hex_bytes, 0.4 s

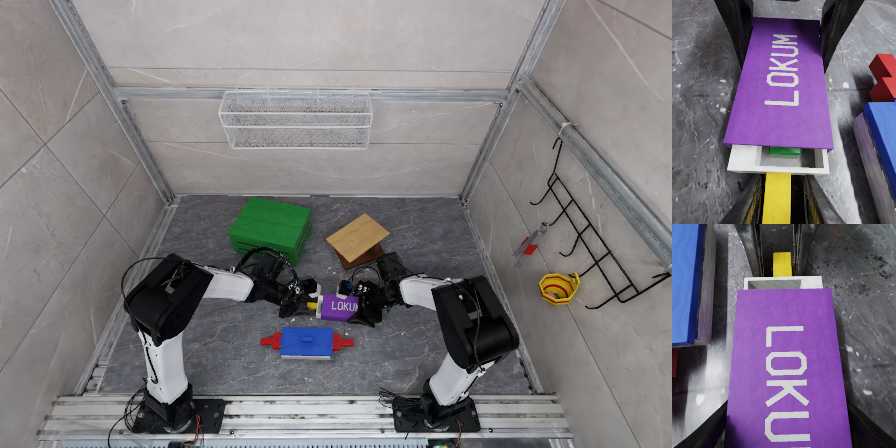R 59 857 406, -66 75 8, 11 -1 99, 70. L -58 863 413, 80 59 -6, -6 -1 -100, 30. Camera 877, 1 76 65, 100 -1 0

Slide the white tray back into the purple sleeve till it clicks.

8028008008008008005C984680286680C8307FDAB3
